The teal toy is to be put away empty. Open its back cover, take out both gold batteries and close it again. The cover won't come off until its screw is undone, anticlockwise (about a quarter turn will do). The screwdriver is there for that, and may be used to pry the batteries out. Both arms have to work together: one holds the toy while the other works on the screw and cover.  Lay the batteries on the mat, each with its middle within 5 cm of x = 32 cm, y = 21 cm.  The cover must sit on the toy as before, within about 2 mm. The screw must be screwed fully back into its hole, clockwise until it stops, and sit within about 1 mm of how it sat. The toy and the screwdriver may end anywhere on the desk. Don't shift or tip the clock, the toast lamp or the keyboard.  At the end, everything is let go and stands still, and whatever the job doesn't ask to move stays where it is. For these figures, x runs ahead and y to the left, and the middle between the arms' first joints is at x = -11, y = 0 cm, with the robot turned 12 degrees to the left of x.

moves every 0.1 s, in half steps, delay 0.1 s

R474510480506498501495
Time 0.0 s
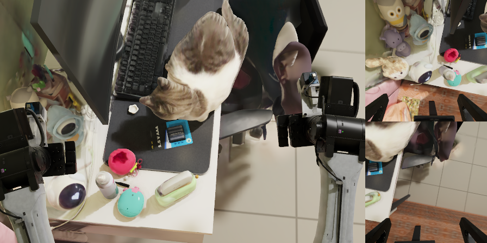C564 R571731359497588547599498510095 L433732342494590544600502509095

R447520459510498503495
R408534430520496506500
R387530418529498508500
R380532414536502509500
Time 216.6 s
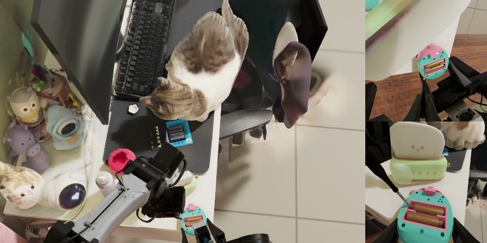C564 R513804321466530589593498536069 L501786324535593490594465495008

L484518496517506453492
L484518496517506453492
L486520497517506453492
L487522495519506454492
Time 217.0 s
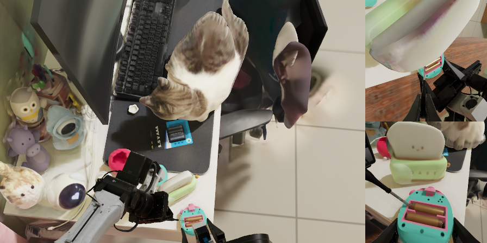C564 R513804321466530589593498536069 L497788323558581496581442496008

L495518497518508469492
L500512500516510486492
L501502503513510502492
L499494502510508507492
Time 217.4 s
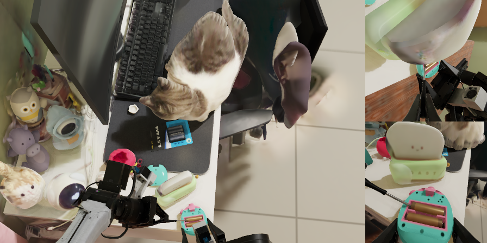C564 R513804321466530589593498536069 L495789322571571500570429494008

L497478501505508516492
L493464501503508524492
L492466503503506520492
L490474502503504513492
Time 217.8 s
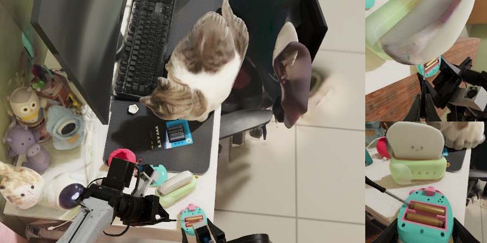C564 R513804321466530589593499536069 L495788322565576499575435491008

L496480498504504505492
L501478503507504499492
L505476507509504496492
L509474509510504494492
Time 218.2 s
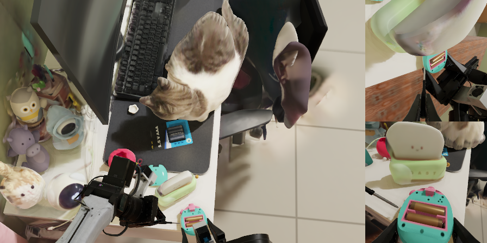C564 R513804321466530589593499536069 L493788321561579496579439494008

L508474511510504494492
L507480508507502495492
L507488504505502496492
L504496500
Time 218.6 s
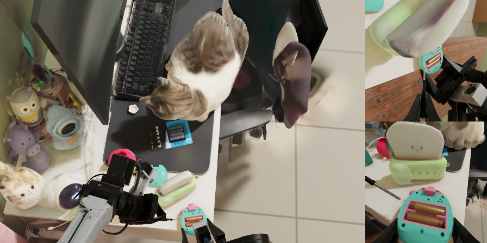C564 R513804321466530589593499536069 L493786322562579499578439490008

L504498500
L503498499
hold
hold
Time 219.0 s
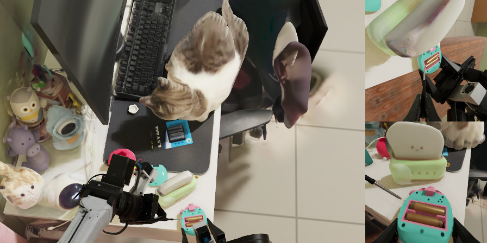C564 R513804321466530589593499536069 L494785322562578499578438489008

hold
hold
L507494499498500513492
L514486498495500522492
L519480498493498537492
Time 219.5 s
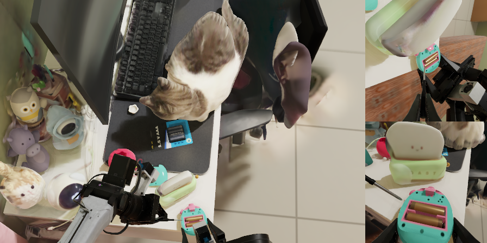C564 R513804321466530589593499536069 L495784322562579498578438488008

L516484499489492548492
L509498496484488557492
L504506493483486563492
L498514495483484563492
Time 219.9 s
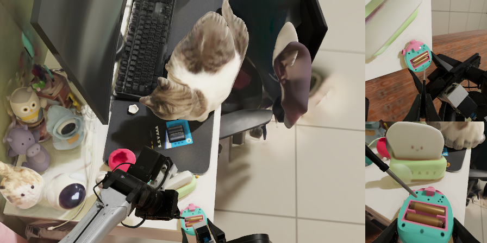C564 R513804321466530589593499536069 L503778322548588494586452484008

L496516495485484564492
L492520494489484562492
L489520495491484558492
L480520494492486546492
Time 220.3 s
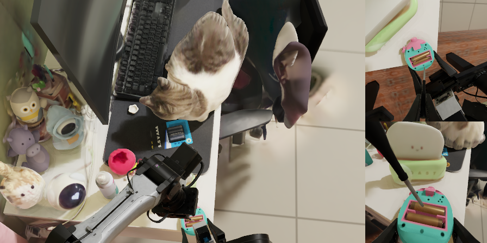C564 R513804321466530589593499536069 L508778322525596490595473487008

L479518498494486542492
L479516498495488540492
L483514498497492532492
L479518501495492527492
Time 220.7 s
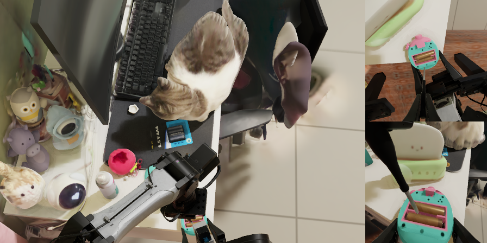C564 R513804321466530589593499536069 L510779321512598487599487490008

L472522502492492521492
L473520504493492519492
L477518506494492517492
L478514507495494515492
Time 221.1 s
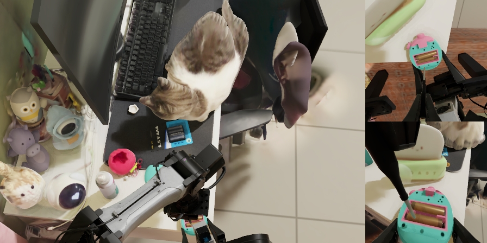C564 R513804321466530589593499536069 L510781321507599485599491491008

L479512505495494513492
L479512503495494513492
L479510501498494513492
L479510501498496513492
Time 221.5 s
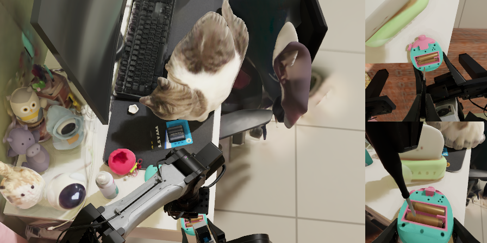C564 R513804321466530589593499536069 L510782322506598484599492492008

L479510503498496513492
L481510502498496513492
L486508502500496509492
L491502500
L496500500
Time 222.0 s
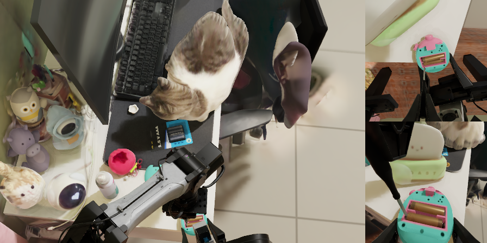C564 R513804321466530589593499536069 L508783322502598483600497493008

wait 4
L500500500
L502502501
L502502501497500501492
L502506501
L502506501
L501508503
L503510504496500503492
L504512502
L504512502
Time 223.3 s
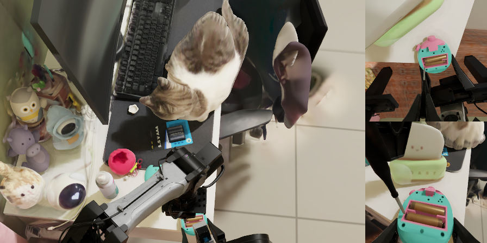C564 R513804321466530589593499536069 L507784322501598482600498494008

L504510502496500503492
L504512505
L504514505
L505516503496500503492
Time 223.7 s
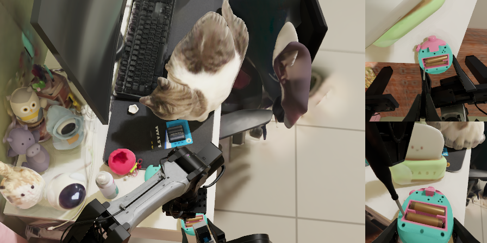C564 R513804321466530589593499536069 L507784322500598482600499494008

L504518505494500504492
L504518505
L504518505
L505518503
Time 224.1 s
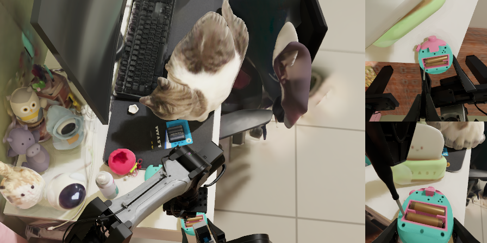C564 R513804321466530589593499536069 L507784322499598480600500494008

L504518502
L504518502
L504518502
L504518502
L504516502
L504516502
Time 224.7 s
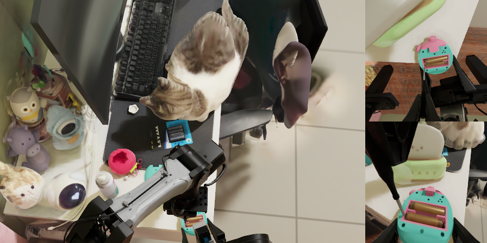C564 R513804321466530589593499536069 L507784322499598480600500494008

L504516502
L504516502
L504516502
L504516502
L502512501501502498492
L502506501504502497492
L502504501
L502504501
L504504502
L504504502
L504506502
L504506502
L504508502
L504510505
L504512505501500498492
L504514505
L505514503
L505514503
L505514503
L505514503
L505514503
L504514502
L502514501
L502514501
L502514501
L502514501
L502514501
L502514501
L504514502
L502508501
L500504500504502497492
L501500498
L500496500505502496492
L502494501505502494492
L502494501505502494492
L502494501505502494492
L504494502505500496492
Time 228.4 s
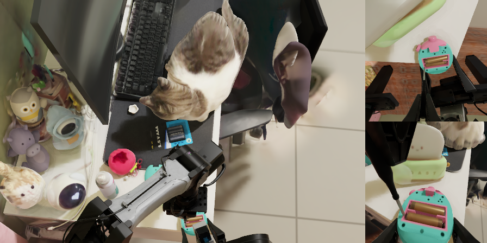C564 R513804321466530589593499536069 L507784322499598480600499495008

L504494502505500496492
L504494502505502496492
L504494502505502496492
L504494502
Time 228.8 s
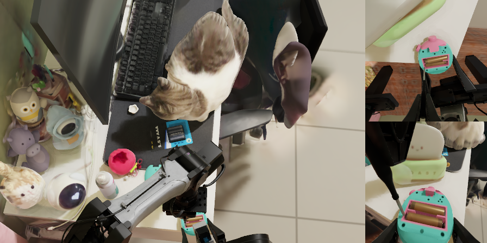C564 R513804321466530589593499536069 L507784322500598481600499495008

L504494502
L503494504
L501494503
L498494499
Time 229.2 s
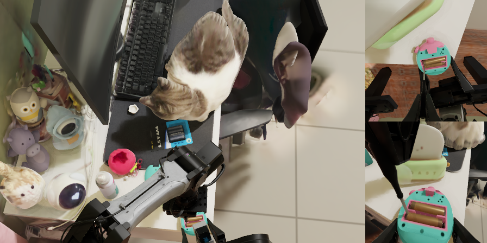C564 R513804321466530589593499536069 L508784323502598482600497495008

L496494495
L496494495
L496494495
L496496495
L496498495
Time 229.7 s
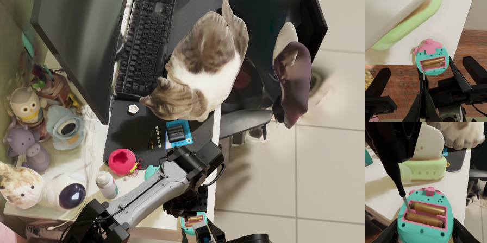C564 R513804321466530589593499536069 L508784323502599483600497494008

L497498496
hold
hold
hold
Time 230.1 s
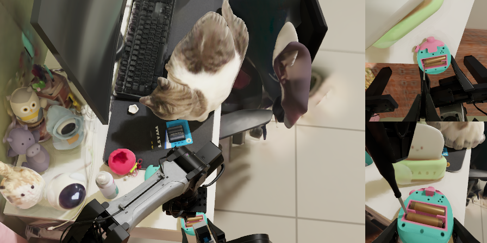C564 R513804321466530589593499536069 L507784322501598482600498494008

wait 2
L501500503
L503500504
L503502504
L503502504
L503504504499498502492
L503506504
L504508505
L503512504498500504492
L503514504
L504516505495498504492
L504518506495498504492
L504520506495498504492
L501518503495498504492
L502516501
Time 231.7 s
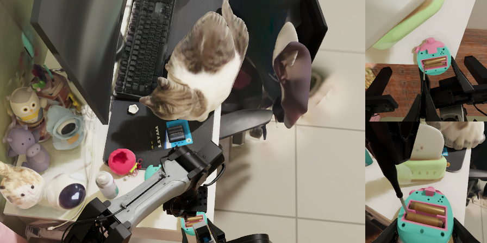C564 R513804321466530589593499536069 L507784323501598482600498494008

L502516501
L502516501
L502516501
L502514501
L502514501
L502514501
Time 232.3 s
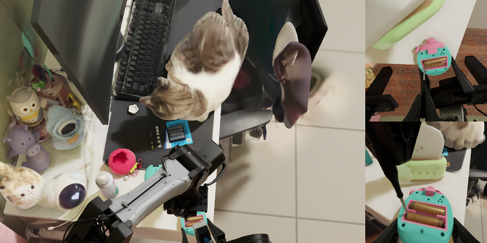C564 R513804321466530589593499536069 L508784323500598481600499494008

L502514501
L500512500
L500512500
L500512500
L500512500
L500512500
L500512500
L502512501
L501516498
L499518497496500503492
L499518497496488503492
L497518496496476503492
L498518495496490503492
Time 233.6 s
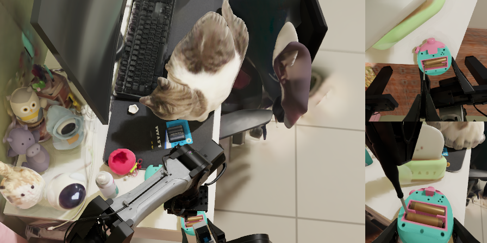C564 R513804321466530589593499536069 L508784323500598481600500496008

L498518495497506501492
L498518495497526501492
L498518495497538501492
L497518496497522501492
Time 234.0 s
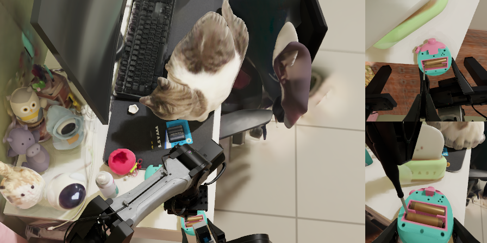C564 R513804321466530589593499536069 L508784323500598480600499495008

L497518496499504502492
L497516496
L497518496
L497518496
L497518496
L497518496
L497516496
L497516496
L497516496
L497516496
L497516496
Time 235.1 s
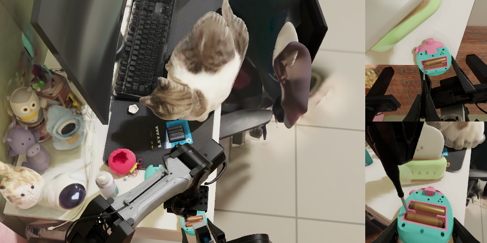C564 R513804321466530589593499536069 L508784323499598480600499491008

L497518496
L497516496
L497516496
L496514495
L496510495
L494508495498488504492
L494506495498476504492
L494506495498490504492
L495506493499508502492
L495508493498522499492
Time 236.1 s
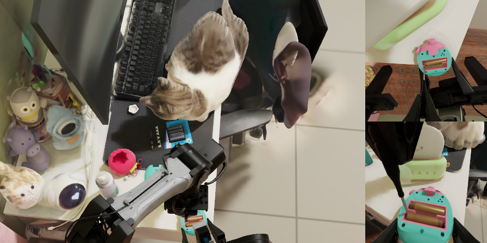C564 R513804321466530589593499536069 L508784323499598480600500496008

L494508495498530499492
L494510495497516501492
L494510495498498504492
L494510495498494504492
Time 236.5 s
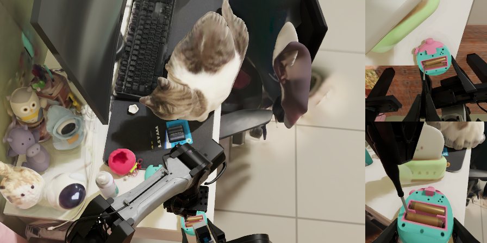C564 R513804321466530589593499536069 L508784323499598480599499489008

L494510495498494504492
L494510495
L494510495
L494510495
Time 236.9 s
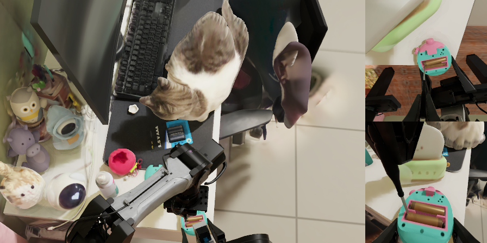C564 R513804321466530589593499536069 L508784323499598480600499491008

L494510495
L494510495
L494510495
L494510495
L494510495
L494510495
L494510495
L494510495
L496504495500500500492
L496496495503500499492
L496494494
L497492492504502497492
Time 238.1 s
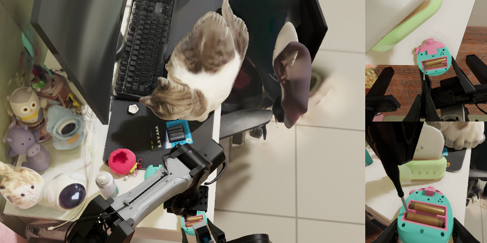C564 R513804321466530589593499536069 L508784323499598480600499491008

L497494492
L497494492
L496494494
L496494494
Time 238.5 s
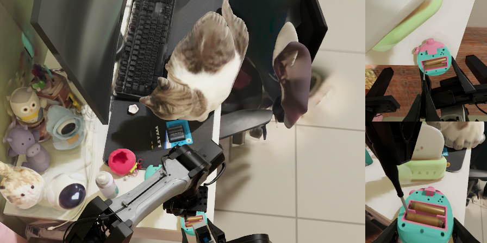C564 R513804321466530589593499536069 L507784323500598481600498492008

L498494495
L498494495
L498494495
L498494495
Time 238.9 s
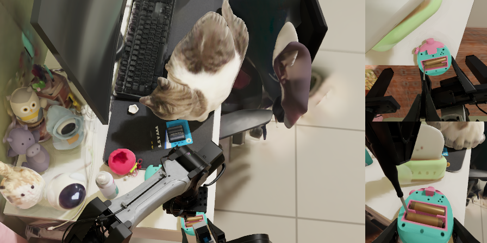C564 R513804321466530589593499536069 L507784323500598482600498491008

L498496495
L498496495
L497496496
L499496497
L499496497
L499496497
L499496497
L498496499
L498496499
L498496499
L498496499
L498500499497500501492
L498504499496500503492
L500506500
L500508500495500504492
L500510500495500504492
L500512500495500506492
L502514501495508506492
L502516501495516506492
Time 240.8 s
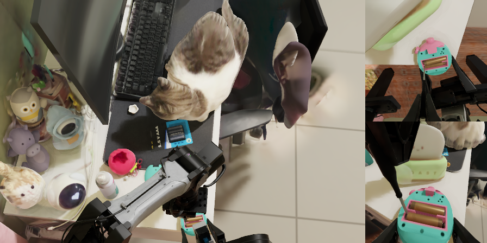C564 R513804321466530589593499536069 L507784323500598482600499490008

L502516501494524504492
L502516501494528504492
L502516501495510504492
L500516500495490504492
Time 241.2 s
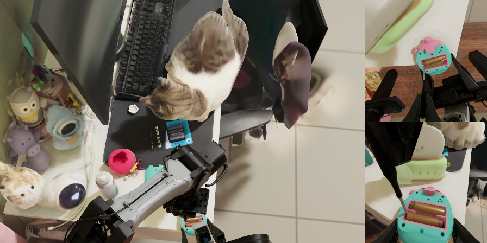C564 R513804321466530589593499536069 L507784323498598481598499482008

L501516498495486504492
L500516500495488504492
L500516500498492504492
L500516500498494504492
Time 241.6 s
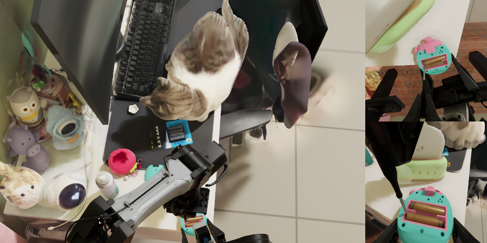C564 R513804321466530589593499536069 L507784323498598481599499484008

L499516502498494504492
L499516502496494503492
L500516500
L500516500
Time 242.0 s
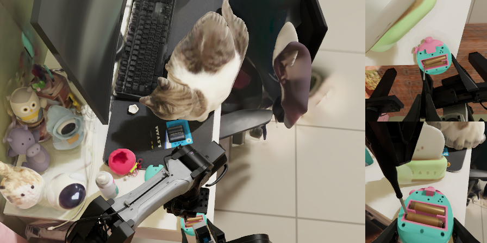C564 R513804321466530589593499536069 L507784322498598481599500486008

L500516500
L500514500
L500514500
L500514500
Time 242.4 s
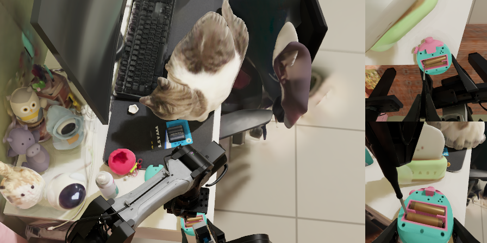C564 R513804321466530589593499536069 L508784322498598481599500487008

L500514500
L500514500
L500514500
L500514500
L500514500
L500514500
L500516500
L500520500495502504492
L500520500495490504492
L500520500497478505492
L500518500498490504492
L500518500496510503492
L500518500497528501492
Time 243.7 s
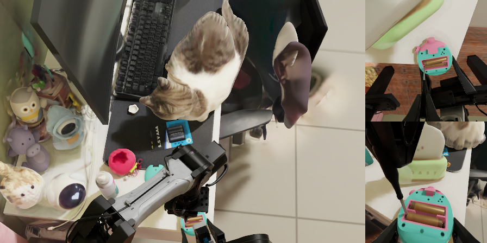C564 R513804321466530589593499536069 L508785322497598480600501492008

L502518501496540500492
L502516501496546500492
L502516501496550498492
L501516498498526499492
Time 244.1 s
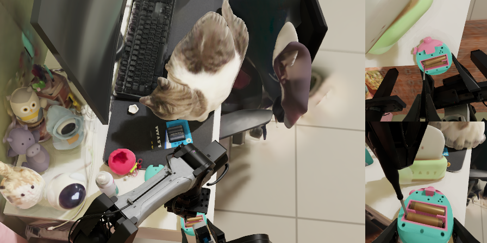C564 R513804321466530589593499536069 L508785323496598479598500480008

L501514498499500502492
L501514498501494503492
L501514498
L501514498
